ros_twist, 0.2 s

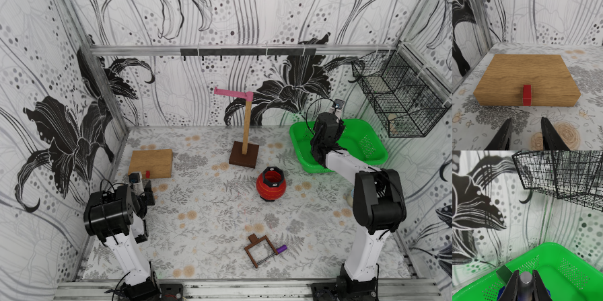R 560 -354 253, 82 -57 -11, -57 -82 3, 16. L 383 392 61, 96 5 -27, 5 -100 0, 30. Camera -143 68 919, 63 0 -78, -1 -100 0

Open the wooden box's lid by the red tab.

right_twist: {linear: {x: 0.001, y: -0.001, z: -0.028}, angular: {x: 0.00, y: 0.02, z: 0.00}}
right_gripper: {position: 0.000}
left_twist: {linear: {x: 0.000, y: 0.000, z: 0.000}, angular: {x: 0.00, y: 0.00, z: 0.00}}
left_gripper: {position: 0.030}
